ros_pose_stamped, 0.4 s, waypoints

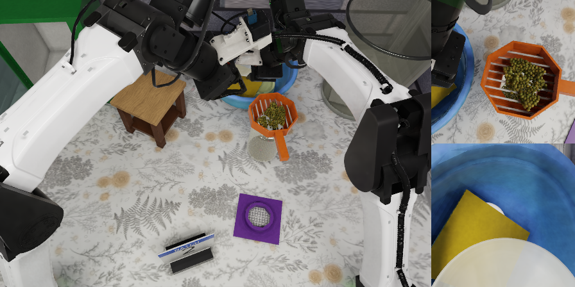R 542 -98 146, 46 38 -80, 85 7 52, 63. L 370 -48 279, 24 -62 -74, -94 -33 -3, 35. Camera -3 -2 709, 49 -2 -87, 0 -100 2
right_pose: {position: {x: 0.5418, y: -0.0980, z: 0.1464}, orientation: {x: 0.608, y: 0.729, z: 0.309, w: 0.055}}
right_gripper: {position: 0.0630}
left_pose: {position: {x: 0.3700, y: -0.0484, z: 0.2786}, orientation: {x: 0.758, y: -0.545, z: 0.301, w: 0.196}}
left_gripper: {position: 0.0349}

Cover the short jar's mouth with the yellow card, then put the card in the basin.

right_pose: {position: {x: 0.5427, y: -0.0975, z: 0.1488}, orientation: {x: 0.609, y: 0.725, z: 0.317, w: 0.058}}
right_gripper: {position: 0.0397}
left_pose: {position: {x: 0.3700, y: -0.0492, z: 0.2694}, orientation: {x: 0.763, y: -0.545, z: 0.287, w: 0.197}}
left_gripper: {position: 0.0353}
